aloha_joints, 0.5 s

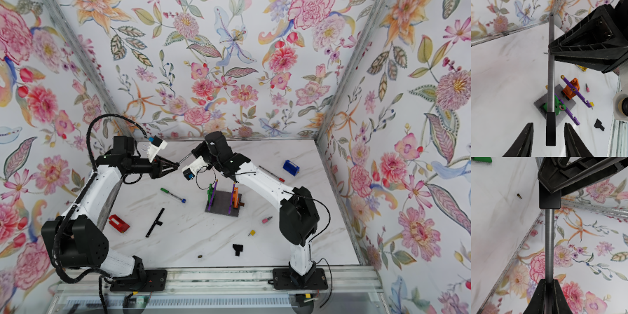R joints 42 109 97 -13 -8 -102, 410 102 287, 57 71 -42, 15 41 90, 8. L joints 3 88 78 -48 56 27, 357 185 266, 34 -81 -48, -75 -54 38, 33. Camera -120 -61 901, 64 0 -77, -1 -100 0
[0.056, 1.533, 1.362, -0.842, 0.972, 0.478, 0.36, 0.733, 1.902, 1.697, -0.229, -0.148, -1.774, 0.08]

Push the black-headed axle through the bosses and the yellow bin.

[0.046, 1.529, 1.362, -0.832, 0.969, 0.466, 0.36, 0.733, 1.902, 1.697, -0.229, -0.148, -1.774, 0.00]
